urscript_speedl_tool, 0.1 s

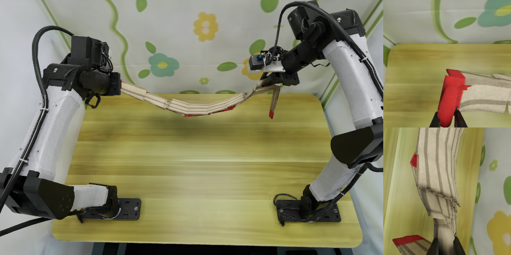R 206 544 476, -46 87 16, -11 -23 97, 12. L -263 569 490, 1 80 60, 100 0 -2, 12. Camera 837, -2 86 51, 100 2 0

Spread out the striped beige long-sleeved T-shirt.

speedl(in_tool([0.000, 0.000, 0.000, 0.00, 0.00, 0.00]), a=5) # right
rq_move(255) # right
speedl(in_tool([0.000, 0.000, 0.000, 0.00, 0.00, 0.00]), a=5) # left
rq_move(255) # left
